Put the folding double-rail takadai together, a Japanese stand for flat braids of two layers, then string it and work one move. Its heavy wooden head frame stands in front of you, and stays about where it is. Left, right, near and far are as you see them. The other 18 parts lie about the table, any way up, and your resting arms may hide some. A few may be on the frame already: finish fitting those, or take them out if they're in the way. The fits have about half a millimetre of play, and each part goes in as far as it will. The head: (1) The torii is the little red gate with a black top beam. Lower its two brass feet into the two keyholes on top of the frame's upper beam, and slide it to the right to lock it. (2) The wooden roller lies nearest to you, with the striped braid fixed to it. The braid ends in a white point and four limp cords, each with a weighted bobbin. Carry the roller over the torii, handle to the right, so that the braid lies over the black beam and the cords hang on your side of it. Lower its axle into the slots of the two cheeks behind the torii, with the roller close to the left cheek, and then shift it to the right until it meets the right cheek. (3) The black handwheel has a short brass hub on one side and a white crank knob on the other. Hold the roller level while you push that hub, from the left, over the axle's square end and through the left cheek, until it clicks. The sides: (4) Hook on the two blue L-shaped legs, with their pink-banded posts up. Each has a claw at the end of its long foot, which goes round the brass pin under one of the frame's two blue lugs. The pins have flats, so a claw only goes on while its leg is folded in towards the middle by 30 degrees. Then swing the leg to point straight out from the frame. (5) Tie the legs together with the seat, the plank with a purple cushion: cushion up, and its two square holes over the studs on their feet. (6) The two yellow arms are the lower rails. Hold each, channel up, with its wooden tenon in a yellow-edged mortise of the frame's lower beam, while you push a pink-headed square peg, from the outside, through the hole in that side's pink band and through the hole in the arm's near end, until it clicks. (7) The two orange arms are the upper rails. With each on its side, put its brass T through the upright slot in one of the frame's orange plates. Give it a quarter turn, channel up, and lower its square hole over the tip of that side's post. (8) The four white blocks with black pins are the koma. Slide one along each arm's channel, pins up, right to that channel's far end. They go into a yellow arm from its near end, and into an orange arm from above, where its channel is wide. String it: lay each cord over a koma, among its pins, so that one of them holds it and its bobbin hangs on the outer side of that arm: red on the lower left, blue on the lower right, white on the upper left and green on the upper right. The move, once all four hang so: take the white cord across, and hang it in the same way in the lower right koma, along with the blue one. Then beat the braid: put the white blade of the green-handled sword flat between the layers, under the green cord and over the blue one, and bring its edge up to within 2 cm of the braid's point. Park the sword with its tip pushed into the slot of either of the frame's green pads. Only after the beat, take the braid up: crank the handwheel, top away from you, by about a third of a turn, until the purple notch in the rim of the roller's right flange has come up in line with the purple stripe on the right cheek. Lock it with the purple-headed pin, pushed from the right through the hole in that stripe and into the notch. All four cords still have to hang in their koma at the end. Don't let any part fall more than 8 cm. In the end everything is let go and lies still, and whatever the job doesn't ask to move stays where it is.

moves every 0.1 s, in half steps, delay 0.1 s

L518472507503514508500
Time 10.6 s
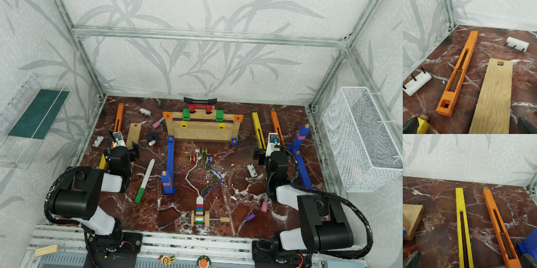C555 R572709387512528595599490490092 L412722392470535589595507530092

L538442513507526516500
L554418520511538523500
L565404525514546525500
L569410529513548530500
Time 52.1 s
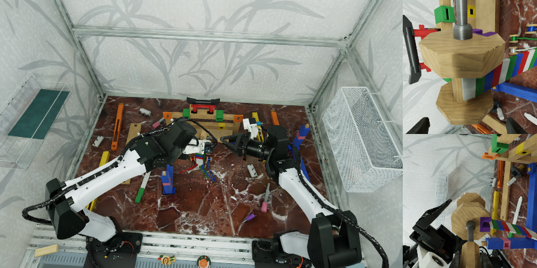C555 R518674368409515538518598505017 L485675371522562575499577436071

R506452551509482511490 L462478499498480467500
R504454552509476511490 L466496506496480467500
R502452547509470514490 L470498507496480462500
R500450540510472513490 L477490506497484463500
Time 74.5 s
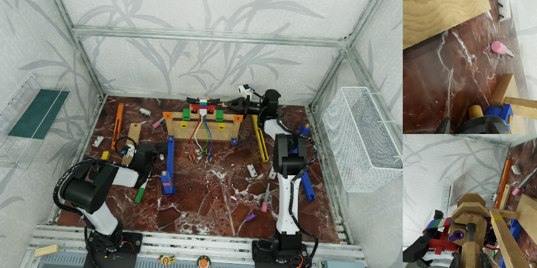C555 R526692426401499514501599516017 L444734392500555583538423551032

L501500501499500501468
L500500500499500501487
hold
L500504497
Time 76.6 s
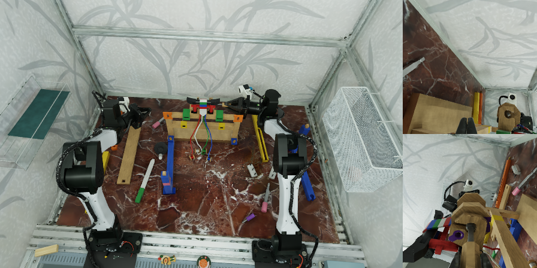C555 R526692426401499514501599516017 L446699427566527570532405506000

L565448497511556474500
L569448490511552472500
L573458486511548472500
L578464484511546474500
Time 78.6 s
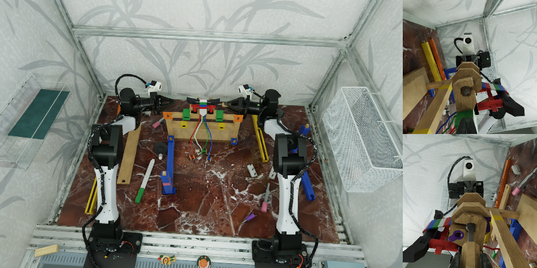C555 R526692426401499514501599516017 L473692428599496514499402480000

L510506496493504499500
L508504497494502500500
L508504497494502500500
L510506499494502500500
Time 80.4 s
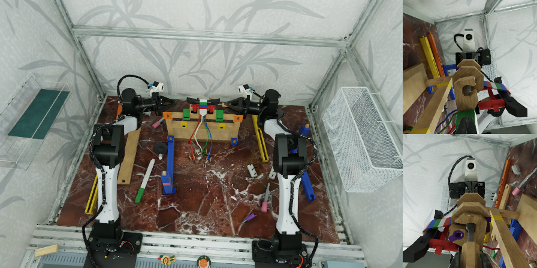C555 R526692426401499514501599516017 L474692429599497512499401484013

L514428571489460520530
L492410554486458531505
L452418514486460540500
L426424483487464547500
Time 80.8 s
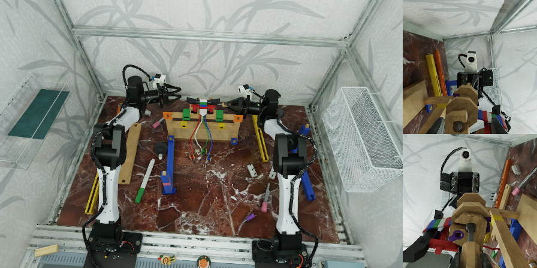C555 R526692426401499514501599516017 L478683439595508529511401491043

L429452469490474538500
L428480454490478541500
L429502438490480541500
L442504439492484537500
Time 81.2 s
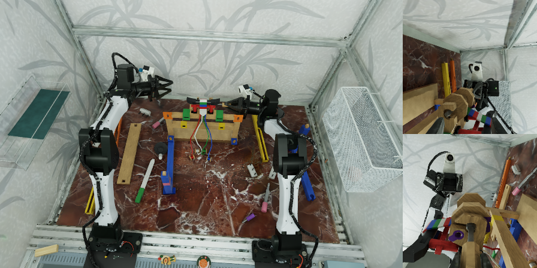C555 R526692426401499514501599516017 L468678435587527540530405498043

L439504428497484540500
L437508424500482542500
L447512431500486537500
L447518431503484540500
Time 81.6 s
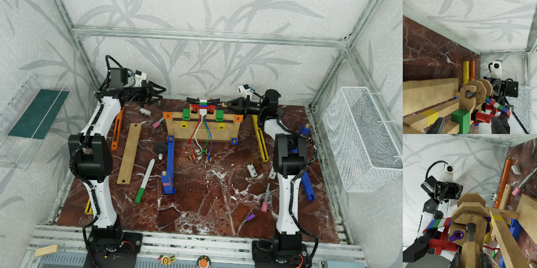C555 R526692426401499514501599516017 L460680426578543546547412504043

L447526431504484544500
L456524439503486537500
L459524439507488541500
L462530437509488545500
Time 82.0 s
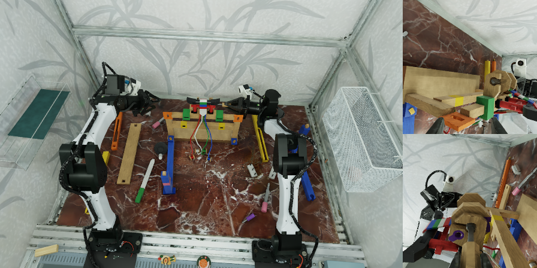C555 R526692426401499514501599516017 L454685418565556551562421507043

L469526444506490537500
L474528444509492542500
L474532444510492547500
L474550432509490554500
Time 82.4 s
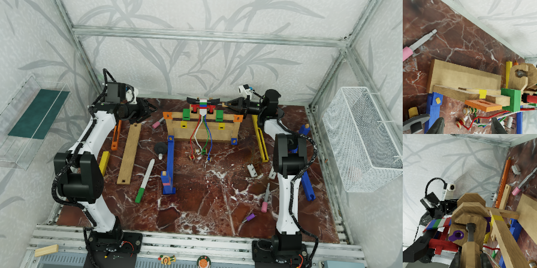C555 R526692426401499514501599516017 L451693409551568554575435511043

L474550435512490559500
L477546444514492559500
L477546452516494561500
L481548456514494559500
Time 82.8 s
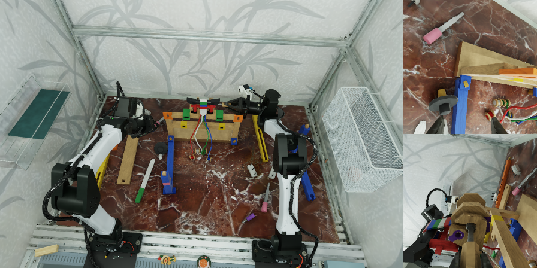C555 R526692426401499514501599516017 L451704397530578554590458511043

L484548459514496559500
L489544463512496557500
L491540466512496554500
L484518482513494538500
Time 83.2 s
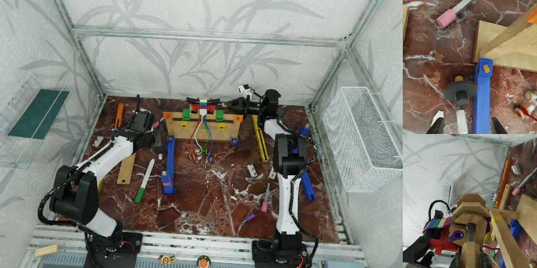C555 R526692426401499514501599516017 L454714390510583555598483508043

L486520483511494534500
L489522486509496531500
L491526483506496531500
L493522487503496523500
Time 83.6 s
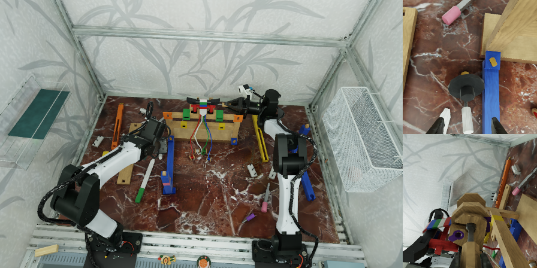C555 R526692426401499514501599516017 L456716387499581558600497506043

L487524487502496521500
L486522489501494518500
L489524486500494517500
L493524484500496517500
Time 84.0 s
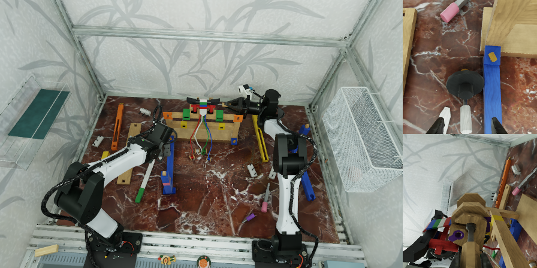C555 R526692426401499514501599516017 L457719386494581559600504505043

L487520487500496514500
L484518487500494514500
L484518487500494514500
L487518487500494511500
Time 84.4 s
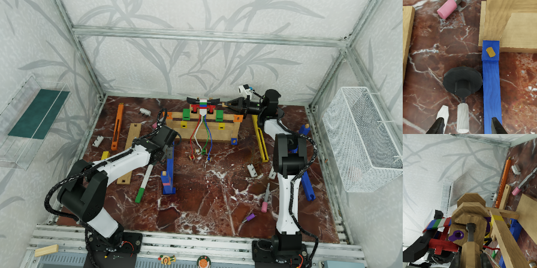C555 R526692426401499514501599516017 L458721385491580559600508504043

L486516489500494511500
L483514489500494508500
L482512490500494508500
L482510490500496508500
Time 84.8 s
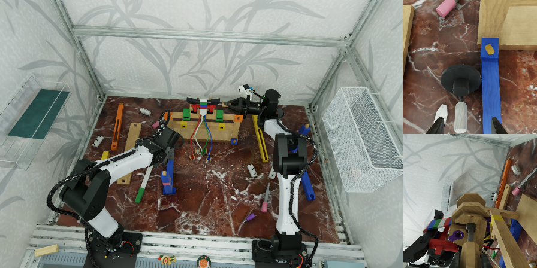C555 R526692426401499514501599516017 L459722385489580559599510504043

L482510490499496507500
L482510490499496507500
L482510490499496507500
L482510490499496507500
L482510490499496507500
L482510490499496507500
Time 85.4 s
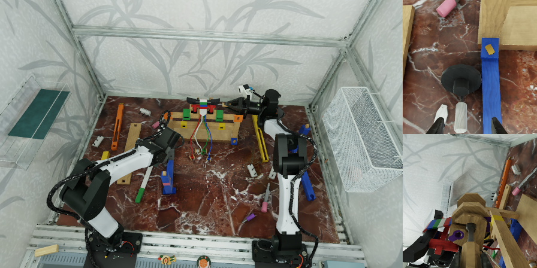C555 R526692426401499514501599516017 L458722385489580559599511505043

L483508492500496506500
L489502494
L493498499
L497496500
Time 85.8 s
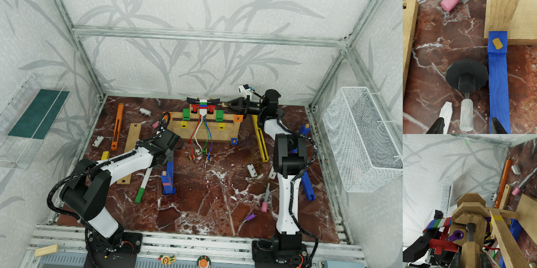C555 R526692426401499514501599516017 L456723384486580558599514506043

L497496500
L499496501
L500496500
L500496500
L500496500
L500496500
L500496500
L500496500
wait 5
L499506507
L494516514
L494524520503502500500
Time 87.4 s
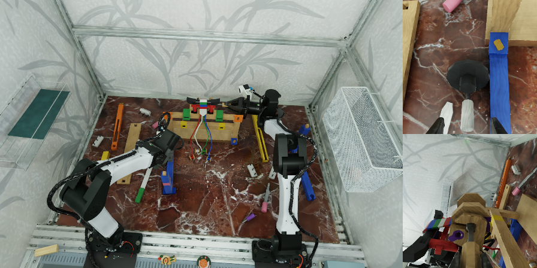C555 R526692426401499514501599516017 L457723384486579559599513506043

L493534521
L490540524501502501500
L492540528
L494536528
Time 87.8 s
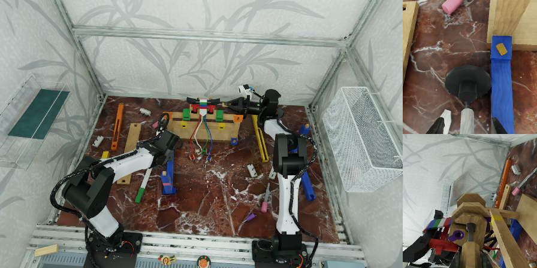C555 R526692426401499514501599516017 L455727387485578561599513508043

L497532525
L499530521
L500524514497506500500
L499524513497506500500
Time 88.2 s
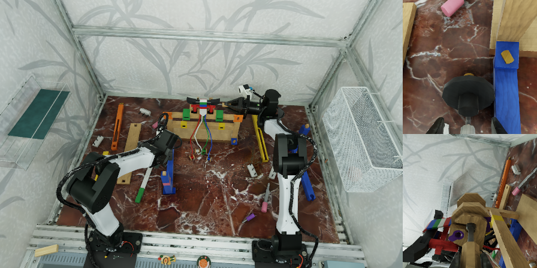C555 R526692426401499514501599517017 L455730390485577562599513508043

L499526510496506499500
L499530513496506499500
L500532511494506500500
L500526508494504500500
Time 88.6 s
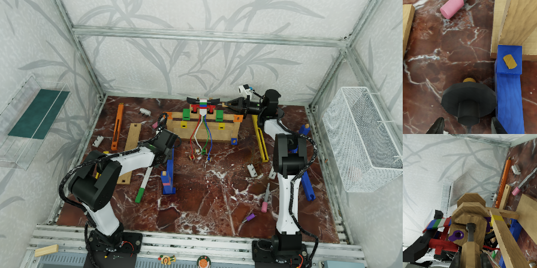C555 R526692426401499514501599517017 L454732392485577562599513508043

L501520504496504499500
L501516504
L501514504
L501516501496504499500
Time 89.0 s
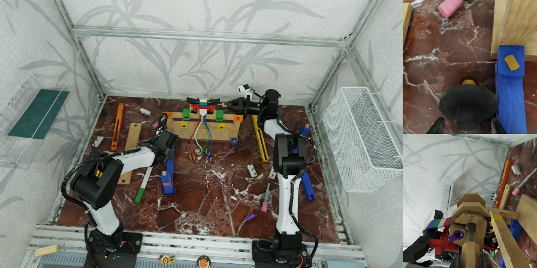C555 R526692426401499514501599517017 L454732392485577562599513508043

L501516501494504500500
L500516500494504500500
L500516500494504500500
L500516500494504500500
L500516500494504500500
L500516500494504500500
L500514500496504499500
L501510501
